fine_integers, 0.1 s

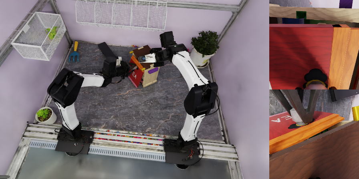R 435 -76 223, 38 51 -77, 80 24 56, 0. L 426 15 153, 59 -76 -28, 18 -22 96, 28. Camera -160 -30 888, 50 3 -87, 10 -100 2
43484,-7578,22347,15914,24438,10492,0,42619,1469,15347,17802,6170,4499,2780

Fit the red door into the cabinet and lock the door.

43501,-7559,22347,15897,24438,10507,0,42919,1127,15638,17832,5401,4025,0
